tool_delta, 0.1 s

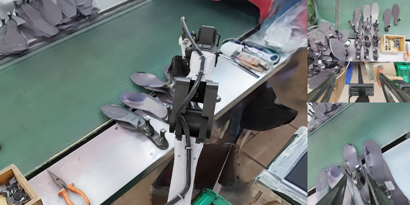R 87 752 934, -37 68 63, 93 28 25, 41. L -507 539 158, -33 87 36, 71 -2 70, 92. Camera 878, 1 69 72, 100 -1 0

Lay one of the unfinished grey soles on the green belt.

R488501532502497500499 L500500500
